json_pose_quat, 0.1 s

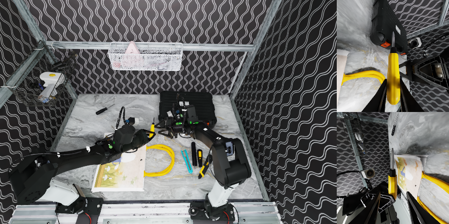R 333 -36 170, 6 94 -35, -3 -34 -94, 51. L 306 -1 161, 64 -63 -45, -1 -58 81, 21. Camera -133 -84 893, 63 0 -78, 4 -100 3
{"right": {"position": [0.333, -0.036, 0.170], "rotation": [0.572, -0.820, 0.030, -0.014], "gripper": 0.051}, "left": {"position": [0.306, -0.001, 0.161], "rotation": [0.432, 0.836, 0.152, 0.302], "gripper": 0.021}}

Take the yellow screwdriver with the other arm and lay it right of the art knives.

{"right": {"position": [0.340, -0.026, 0.168], "rotation": [0.569, -0.821, 0.033, -0.034], "gripper": 0.050}, "left": {"position": [0.305, -0.001, 0.159], "rotation": [0.430, 0.838, 0.153, 0.300], "gripper": 0.011}}
